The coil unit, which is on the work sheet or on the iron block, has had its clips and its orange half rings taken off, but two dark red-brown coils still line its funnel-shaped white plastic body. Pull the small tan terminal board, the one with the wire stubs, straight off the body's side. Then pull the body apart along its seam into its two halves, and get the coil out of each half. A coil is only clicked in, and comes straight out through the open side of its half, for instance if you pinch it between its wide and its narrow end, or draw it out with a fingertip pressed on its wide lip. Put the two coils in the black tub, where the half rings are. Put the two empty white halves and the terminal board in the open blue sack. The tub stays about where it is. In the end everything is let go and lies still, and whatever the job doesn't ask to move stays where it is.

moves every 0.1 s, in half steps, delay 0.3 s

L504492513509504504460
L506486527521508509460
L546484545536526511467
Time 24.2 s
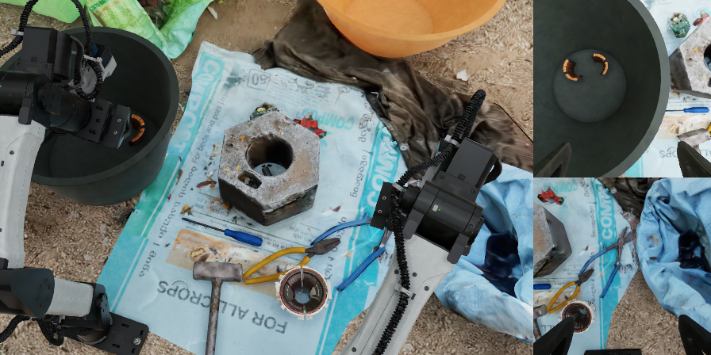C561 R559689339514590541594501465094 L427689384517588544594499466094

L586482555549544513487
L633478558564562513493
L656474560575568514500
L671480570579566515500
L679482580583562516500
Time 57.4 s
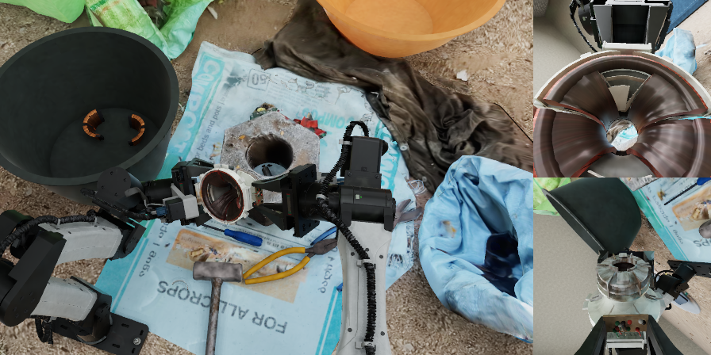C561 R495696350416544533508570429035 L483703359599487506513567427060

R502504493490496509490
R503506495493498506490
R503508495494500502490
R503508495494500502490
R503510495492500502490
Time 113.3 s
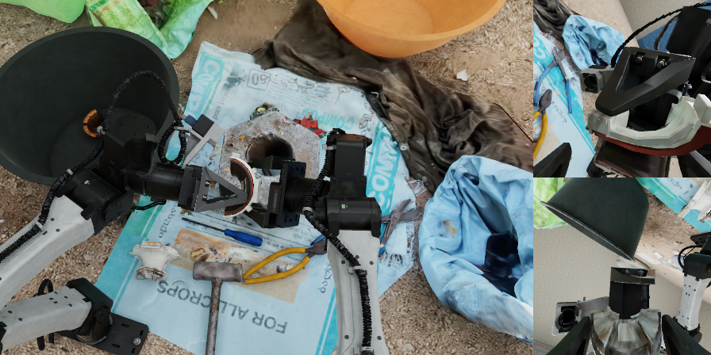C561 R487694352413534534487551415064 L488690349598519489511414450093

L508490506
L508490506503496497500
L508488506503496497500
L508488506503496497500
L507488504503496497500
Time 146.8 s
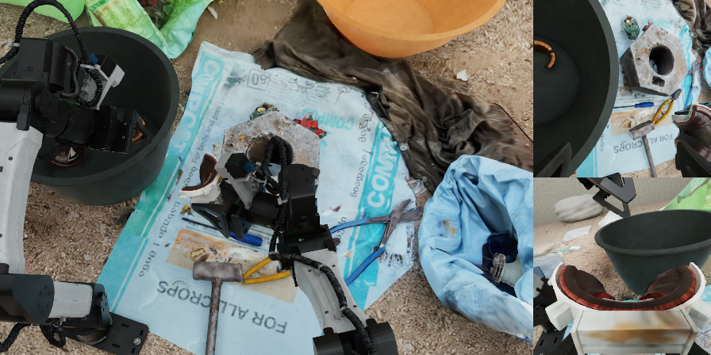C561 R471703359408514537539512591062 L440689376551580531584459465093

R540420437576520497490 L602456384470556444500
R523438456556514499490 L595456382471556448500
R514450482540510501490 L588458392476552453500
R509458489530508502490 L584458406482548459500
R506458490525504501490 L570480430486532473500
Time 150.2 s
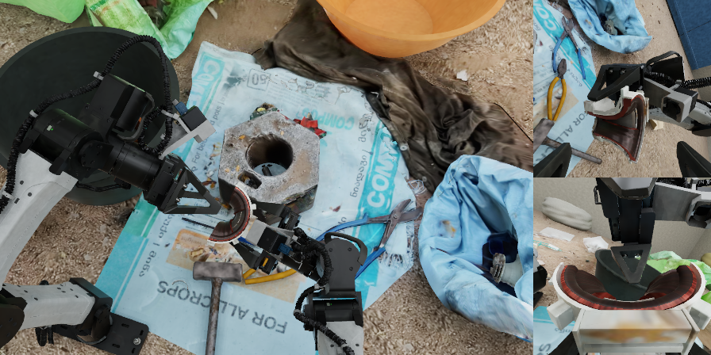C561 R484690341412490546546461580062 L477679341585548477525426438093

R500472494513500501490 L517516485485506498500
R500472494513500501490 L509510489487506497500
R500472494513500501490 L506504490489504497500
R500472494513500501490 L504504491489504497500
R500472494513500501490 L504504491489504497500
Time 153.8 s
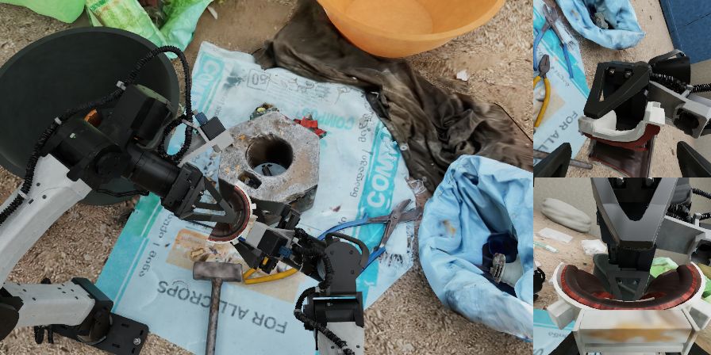C561 R484687340412488546546457577061 L484683338584543469520420443093

L502506508505494503500
L500504508505494503500
L498504509507492502500
L498504509505492503500
L498504509507492502500
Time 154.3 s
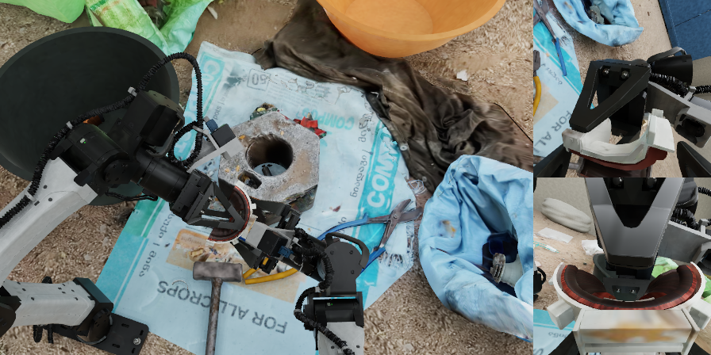C561 R484687340412488546546457577061 L486684336584543466519419445093

L498506509507494502500
L500506508507494502500
L500506508505494503500
L500506508505494503500
L499506511505494503500
L498506509505494503500
L498506509505494503500
L498506509505494503500
L498506509505494503500
L498506509505494503500
L498506509505494503500
L500504506504496501500
L499502504
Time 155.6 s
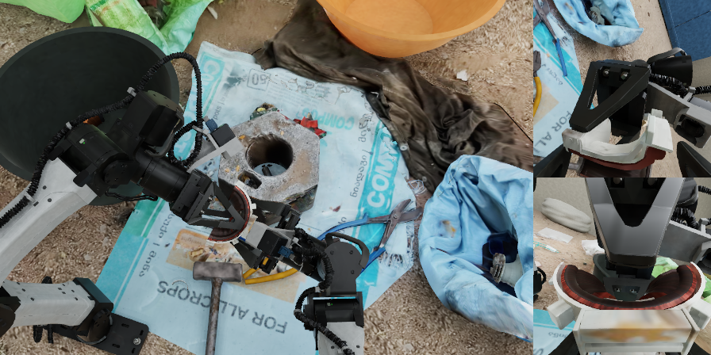C561 R484687340412488546546457577061 L486684336584543467519419444093

L501502504
hold
hold
L501500502502498501495
L499500502501498502495
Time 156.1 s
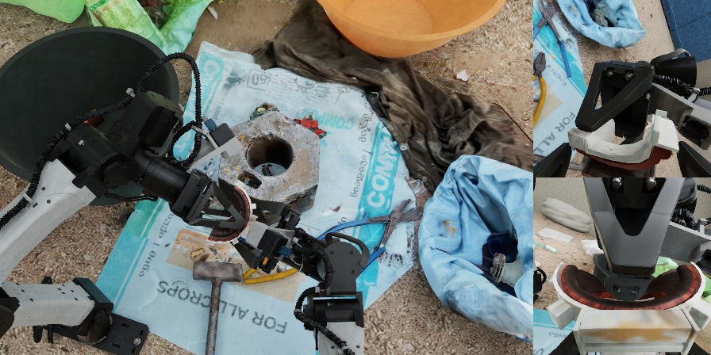C561 R484687340412488546546457577061 L486684336584544468521420443093

L501500502500498500492
L500500500500498500492
L500500500500500500492
L500500500500500500492
L500498500502500499492
L500498500502500499492
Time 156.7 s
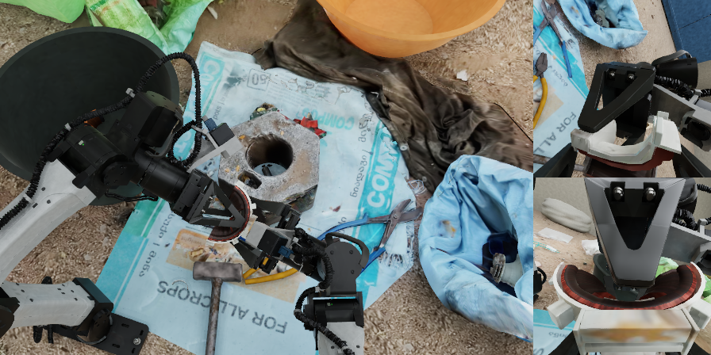C561 R484687340412488546546457578061 L486685337584544469521420443082

L500498500502500499492
L500498500500500500492
L500500500500500500492
L500498500502500499492
L500498500500500500492
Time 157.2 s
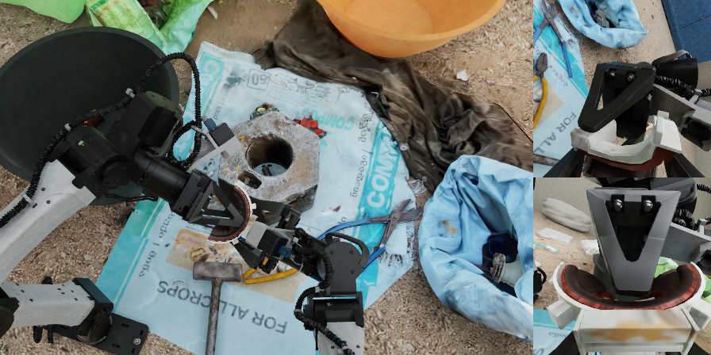C561 R484687340412488546546457578061 L486685337584544469521420443067

L500500500500500500492
L500500500500500500492
L500500500500500500495
L500500500500500500495
L500500500500500500506
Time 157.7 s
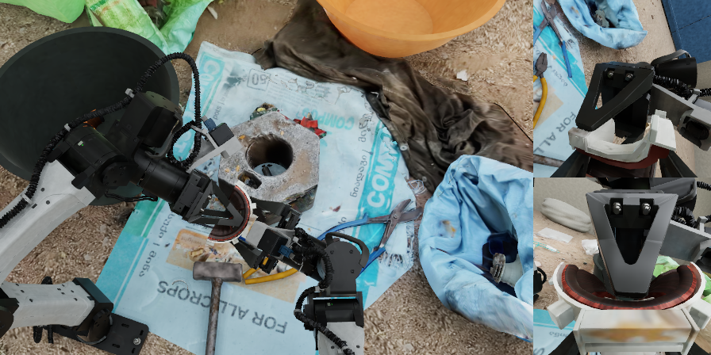C561 R484687341412488546547458578061 L486684337584544469521420443061

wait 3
L494500493498504501500
L490500486496508499500
L481500485494510500500
L472500483494514500500
L454498490494514502500
R504496505 L441496498494512502500
R504496505 L434502546499492511500
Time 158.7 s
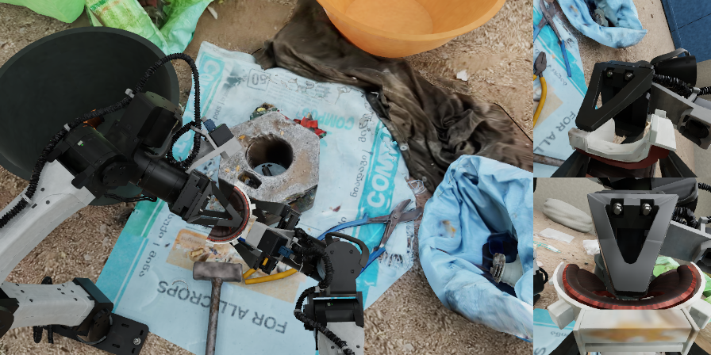C561 R484687340411488545545457578061 L485685336584544468521420443061

R503496503 L428512585502472520500
R494506493501492496490 L416520630506448529500
R486514487501480489490 L406522651509434533500
R485526506499468482490 L387522652508426537500
R487542529495460474490 L376524649505424538500
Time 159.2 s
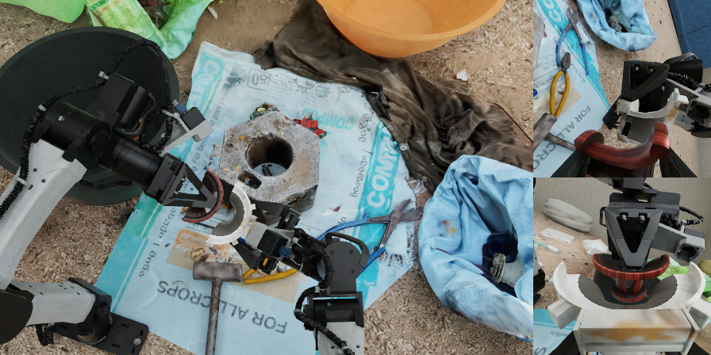C561 R484687340412488545546457578061 L474685347584549478531423444061

R516562595482482472490 L366528642501422541500
R544574639470504475490 L357532640499422542500
R578578652465530472490 L350542632495424543500
R601582644462546467490 L347548626493426541500
R626590614459560458490 L348564616487430541500
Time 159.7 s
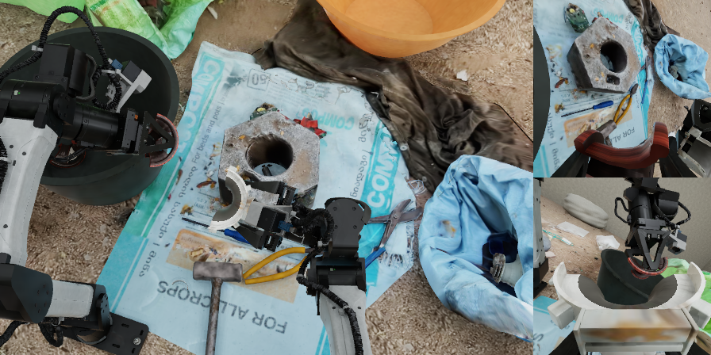C561 R484688351407498536533453582061 L450690376571568521570437466061

R642598591457568452490 L352576608480436541500
R656612552451568443490 L360598594472444539500
R663618525447566438490 L369614581467450538500
R670618491442558433490 L384644552455458533500
R671616466437552433490 L396662529449464531500
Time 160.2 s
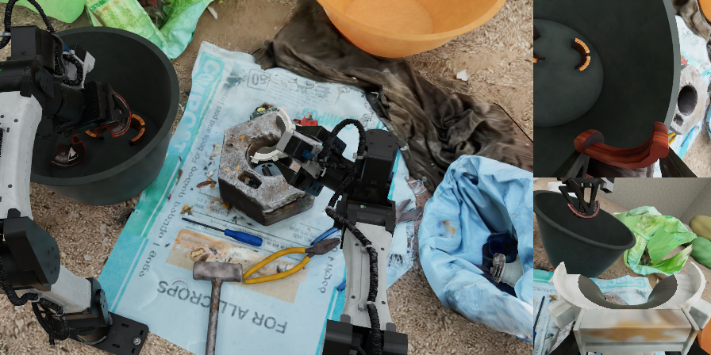C561 R506693379428522565552455573061 L423703396538585537590457505061

R672612441433544432490 L415672514449472525500
R669608421430538435490 L430678501450478520500
R664600404426528438490 L454656490463484515500
R659594395425522440490 L469636486476488509500
R654586390423514447490 L488608472483492507500
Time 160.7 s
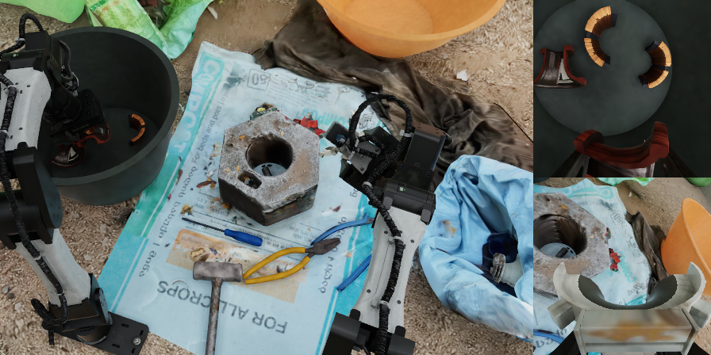C561 R540704381476560576561448560061 L406732405516597515592480533061

R649582387422508451490 L499592467487496504500
R645582388422502460490 L499572467487498504500
R641582389422498466490 L500556469486498502500
R645582409434498473490 L496538480488498503500
R646580428444496478490 L495528483488498503500
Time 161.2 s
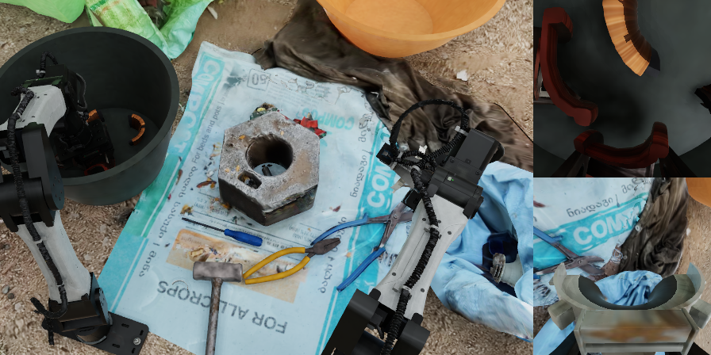C561 R574714367517584551555449566061 L404754401513599503591487539061

R617586450459496487490 L500516484487498499500
R589590469471496494490 L503508481489498497500
R546600485479494500490 L503508481488498495500
R523608492483492505490 L501508481487498497500
R510612493486492508490 L500508479487500497500
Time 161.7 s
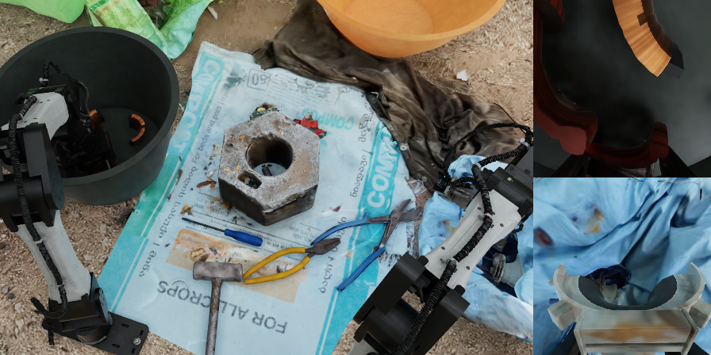C561 R604727355535591522552461576061 L404757400512599504591487539061

R506618490486494510490 L501508481487500497500
R499616496491490513490 L501508481487500497500
R493614504495488518490 L501508481487498497500
R497596497497488518490 L501508481487498497500
R501580487497490518490 L501508481487498497500
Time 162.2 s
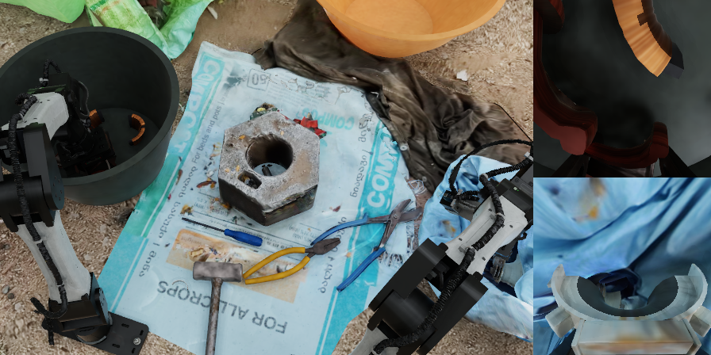C561 R610740355536592518551465579061 L404757400512599504591487539061

R500564485498492515490 L501508481487500497500
R495558483497492513490 L501508481487500497500
R489554484496492514490 L501508481487500497500
R485554485494494514490 L501508481487500497500
R483546484491494513490 L501508481487498497500
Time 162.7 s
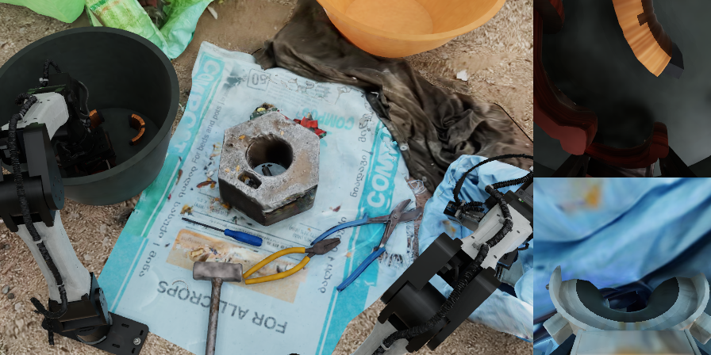C561 R613748354534592518551466579060 L404757400512599504591487539061

R482538482489496512490 L501508481487500497500
R482538482489496512490 L502506485491500498500
R482538482489496512490 L502504491493500498500
R482538482489496512490 L502502491494500500500
R481538483489496512490 L502502491494500500500
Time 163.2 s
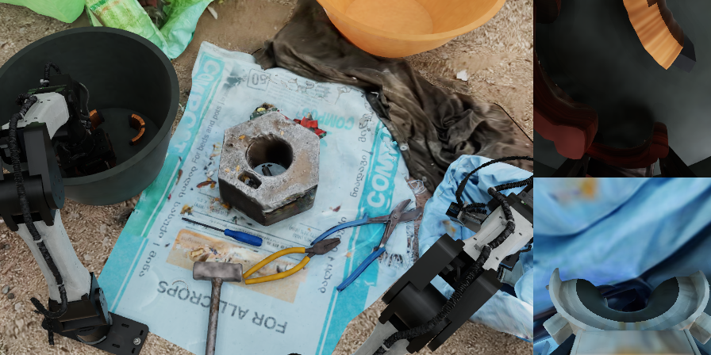C561 R614748353534592519551465579060 L404758399513599501591488540061

R481538485491496511490 L502502491494500500500
R481538485491496511490 L500502492494500500500
R481538485491496511490 L500502492494500500500
R483536484491496511490 L498502494
R482538482489496512490 L498502494
R483536484491498511490 L499502496
R483536484491498511490 L499502496
R483536484491498511490 L499502496
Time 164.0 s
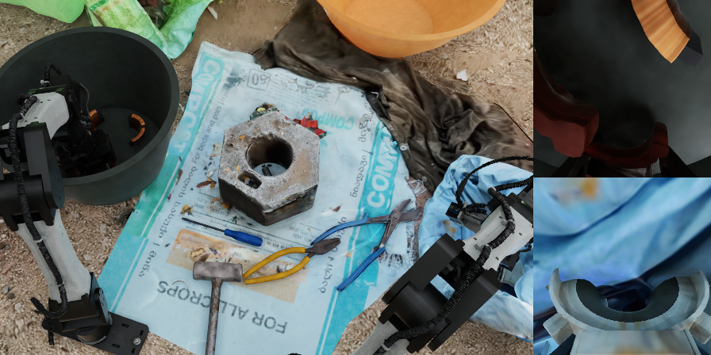C561 R614748353534592519550465579060 L404758398513599500591488540061

R483536484491498511490 L499504496
R483536484491498511490 L499502496
R483536484491498511490 L499502496
R483534484491498511490
R483534484490498509490
R485532485492498508490
R485532485492500508490
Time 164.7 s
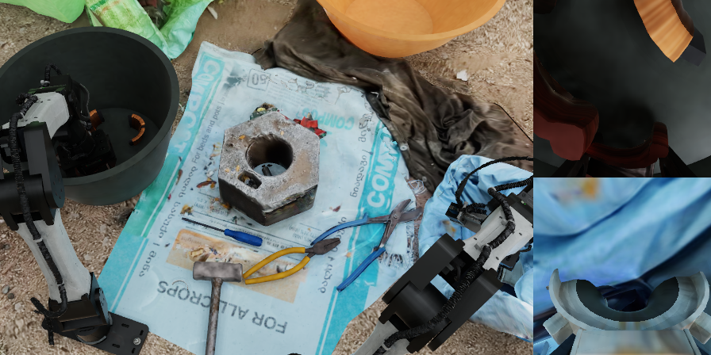C561 R614749354534592519550465579060 L404758398513599500591488540061

R485532485492500508490
R485532485492500508490
R485532485492500508490
R485532485492500508490
R485530485492500508490
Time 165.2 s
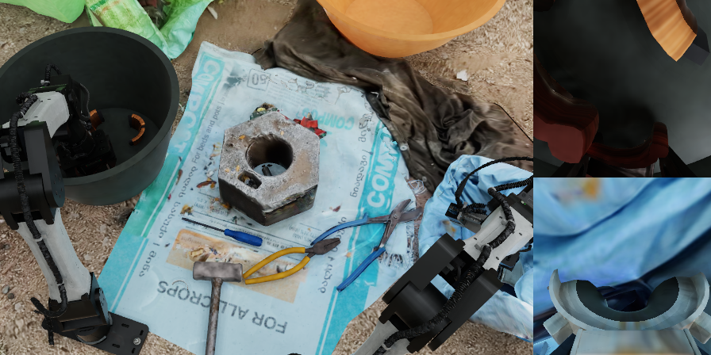C561 R614749354534592519549465580060 L404758397513599499591488540061

R485530485492500508490
R485530485492500508490
R485530485492500508490
R485530485492500508518 L500500500500500500521
R485530485492500508518 L500500500500500500521
R485530485492500508516 L500502500500500500513
R481530478491502511500
R479530479491502511500
R481530478491502511500
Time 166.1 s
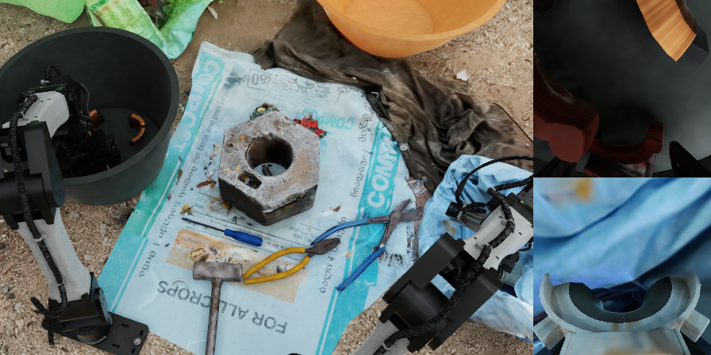C561 R615749355534592521548464580076 L404758398513599499591488540080

R471526471487502514500 L502496491496500499500
R463522465484502517500 L503488481491502498500
R454498461485504519500 L494464479492504500500
R445476459485504519500 L484442480493504506500
R427446471493506521500 L484406496507512510500
R413416485502508520500 L486380510521520515500
R392382514515510517500 L494344514537528521500
R381350550529508506500 L500318515549532526500
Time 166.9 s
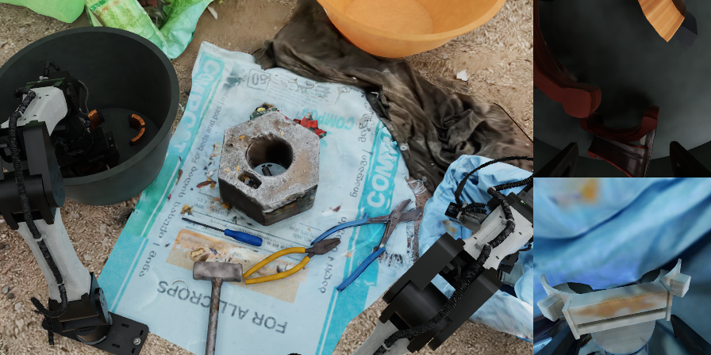C561 R613749354532593519549467580076 L404754396513599495592490539081

R361344566535508507500 L508308500554534528500
R347356560536510511500 L514310490554534528500
R343366540536518519500 L514326477551530527500
R341370524538524523500 L511336474549526526500
R339372504538538531500 L508376477539518520500
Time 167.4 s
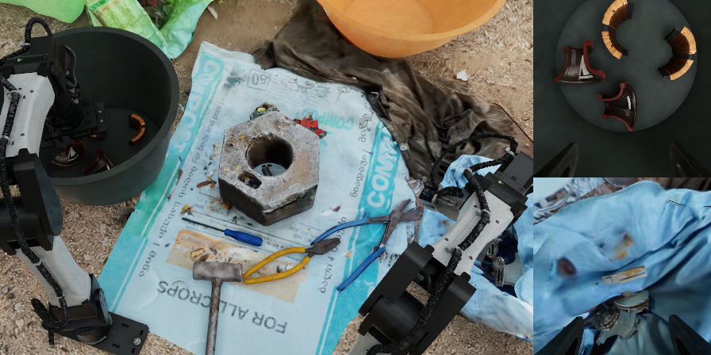C561 R594736357524595521554469579077 L404726400503598518597493522081

R337374488539548535500 L506408484531512514500
R356384470536562540500 L502446491519506509500
R375394456535572544500 L499468498514504506500
R438410449531586537500 L502478506513502503500
R487422446527596530500 L504482513513502501500
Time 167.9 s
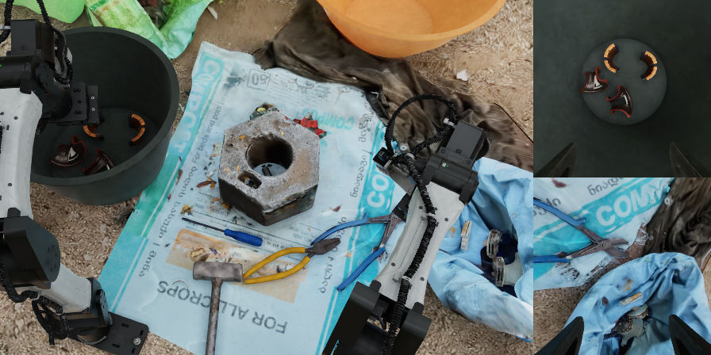C561 R567716362517592534568464564077 L407702397497592540600499508081

R524454454518600528500 L504482513515502500500
R549474461511604526500 L504482513515502500500
R566480463511606524500 L504482513513502501500
R570490468510606522500 L502482514513502501500
R547490476514602527500 L502482514513502501500
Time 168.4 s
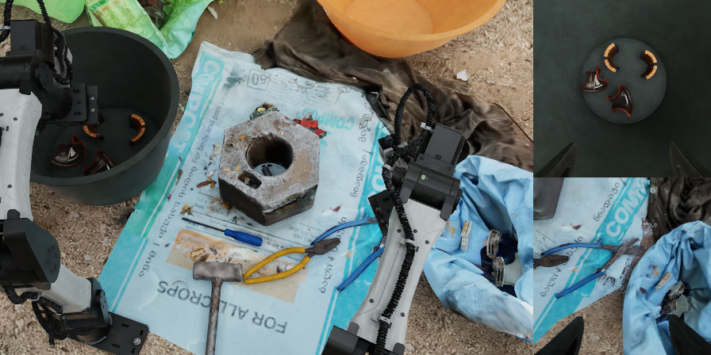C561 R561708353516593534595477519077 L407702396497592540600500508081

R523486487519598532500 L504482513515502500500
R497472503522572525500 L502482514513502501500
R477462515522550519500 L502482514513502501500
R472456518522528511500 L502482514513502501500
R476454517520516505500 L502482514513502501500
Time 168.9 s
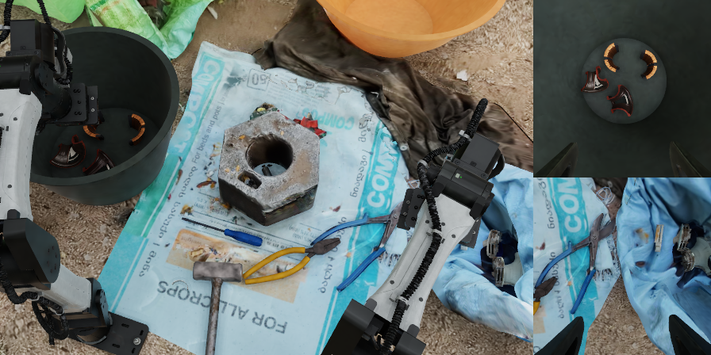C561 R573715346516596522592493460077 L407702396497592540600500508081

R479456514517508501500 L502482514513502501500
R483456513516504500500 L501482512513500501500
R490454509515504496500 L501484512513500501500
R498452509516502491500 L502486508511500501500
R498452509516502491500 L502486506508500500500
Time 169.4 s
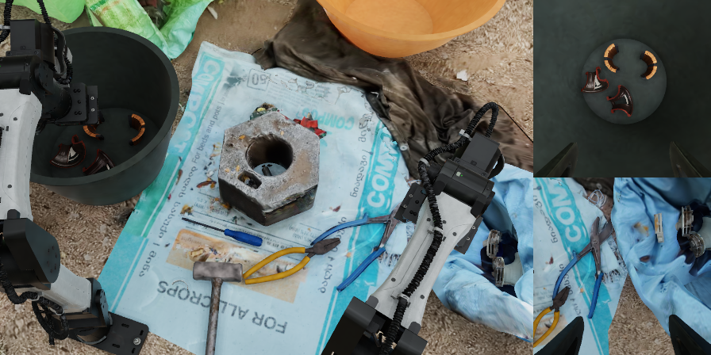C561 R572715346514597522584500446077 L407702397497591540600500508081

R498452509516502491500 L502488501508500500500
R496452507516502491500 L502488501506500500500
R495452505516502491500 L502488501506500500500
R495452505516502491500 L502488501506500500500
R494452508516502491500 L502488501506500500500
R494452508517502493500 L502488501506500500500
R494452508517502493500 L502490501506500500500
R494452508517502493500 L501490502506500500500
R495452505516502491500 L500494500
R495452505516502491500
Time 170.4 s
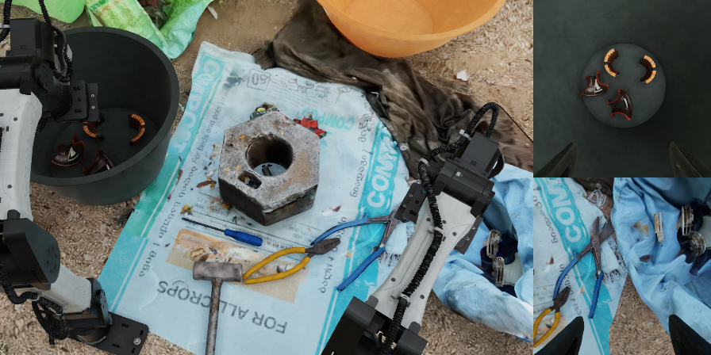C561 R572715346514597522584500445077 L407701398497590543600500508081

R495454505514502492500
R496454507514500492500
R496456507514500492500
R495456505515500494500
R493458506515500494500
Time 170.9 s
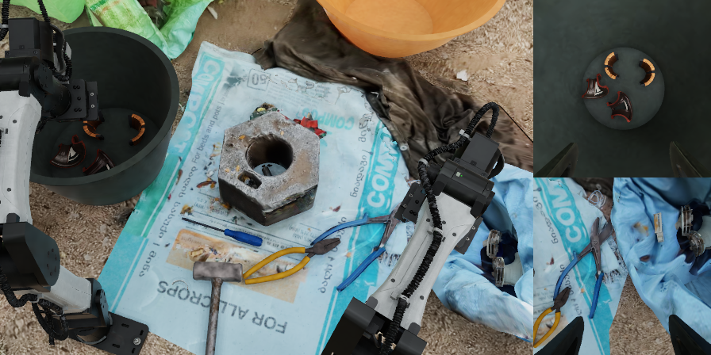C561 R572715346514597522584500445077 L407700398497589545600500507081

R495458505514500492500 L499506498
R495458505514500492500 L499506498
R495458505514500492500
R495458505514500492500
R495458505514500492500
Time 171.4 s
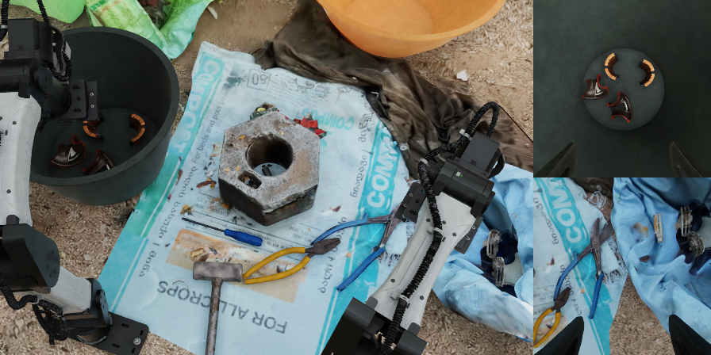C561 R572714346514596522584500445077 L407699398497589545600500507081

R495458505514500492500
R495458505514500492500
R495458505514500492500
R495462505513500494500
R498472507509502495500
R500488506
hold
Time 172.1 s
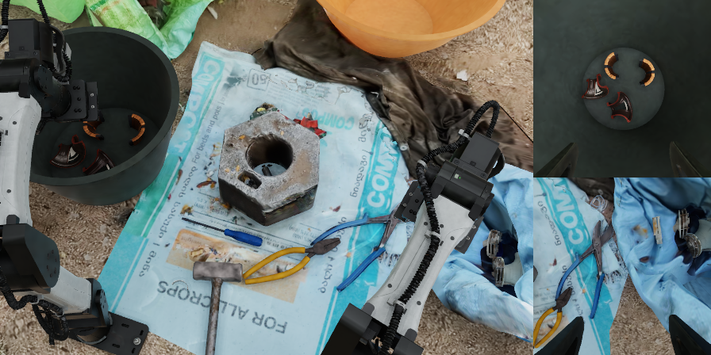C561 R572711346516595525584500445077 L407700398497589545600500507081

hold
hold
hold
hold
hold
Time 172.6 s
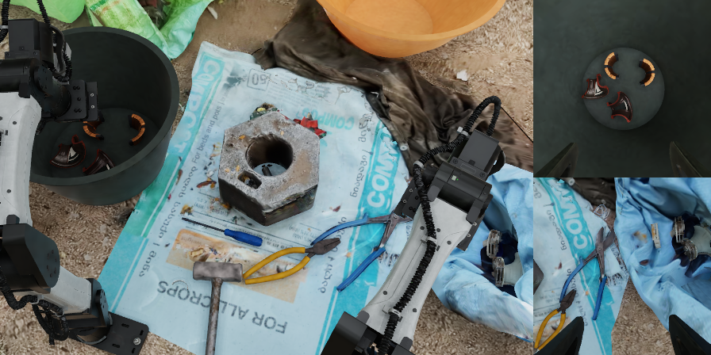C561 R571709347518594528583501445077 L407700398497589545600500507081

hold
R500504500
R500504500
R500504500
R500504500
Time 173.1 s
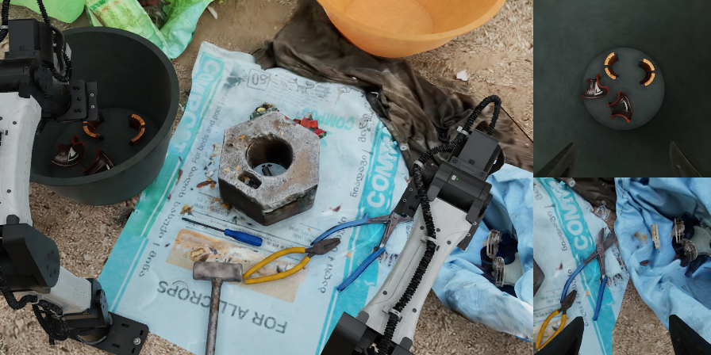C561 R571708347518594528583501445077 L407700398497589545600500507081

R500504500
R500504500
R500504500
R500504500
R500504500
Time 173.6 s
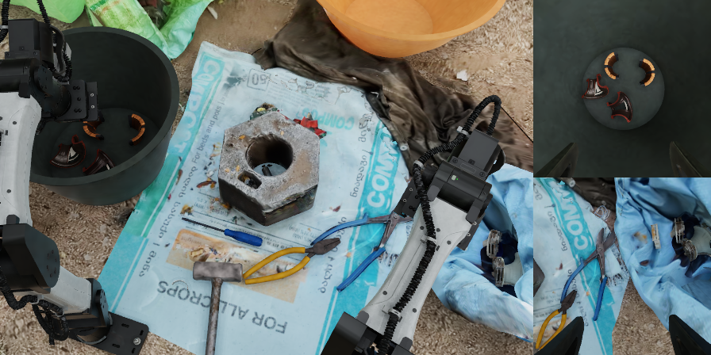C561 R571708347518594528583501445077 L407700398497589545600500507081

R500504500
hold
R500504500
hold
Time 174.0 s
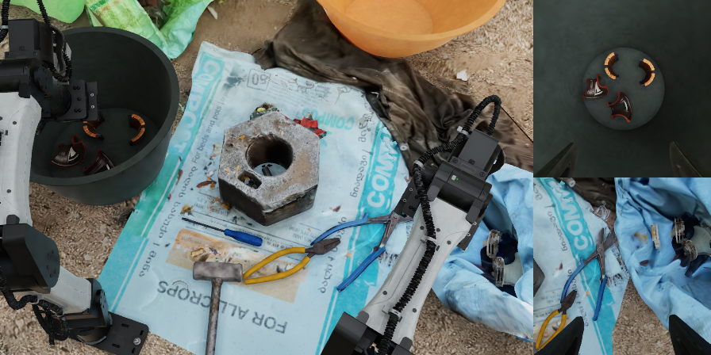C561 R571708347518594528583501445077 L407700398497589545600500507081

done
